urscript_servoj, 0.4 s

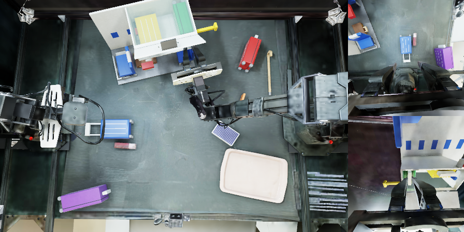R joints -3 24 23 -103 79 -41, 225 -31 182, 97 26 1, -26 97 -1, 10. L joints -10 -42 40 4 75 -12, -17 278 205, 1 -30 -95, -100 -1 0, 62. Camera -112 0 867, 17 1 -99, 1 -100 -1
servoj([-0.0516, 0.4199, 0.3975, -1.7989, 1.3824, -0.7196]) # right
rq_move(215) # right
servoj([-0.1744, -0.7398, 0.7058, 0.0644, 1.3125, -0.2032]) # left
rq_move(2) # left

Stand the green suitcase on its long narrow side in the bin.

servoj([-0.0550, 0.4213, 0.3893, -1.7924, 1.3787, -0.7234]) # right
rq_move(255) # right
